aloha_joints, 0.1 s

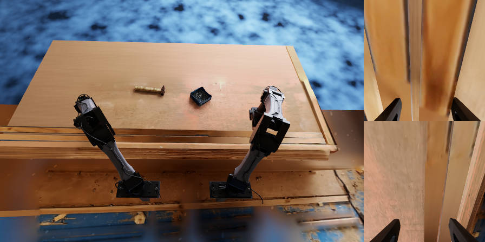R joints -24 112 91 -69 1 65, 337 -380 96, 0 1 -100, -100 0 0, 62. L joints 36 127 95 -61 -6 -56, 316 489 17, -11 7 -99, 99 4 -11, 62. Camera -181 41 1003, 50 -2 -86, 0 -100 3
[0.636, 2.217, 1.666, -1.061, -0.105, -0.977, 0.68, -0.421, 1.955, 1.596, -1.205, 0.011, 1.140, 0.68]

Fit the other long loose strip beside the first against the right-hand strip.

[0.650, 2.204, 1.657, -1.142, -0.254, -0.867, 0.68, -0.421, 1.955, 1.596, -1.205, 0.011, 1.140, 0.68]
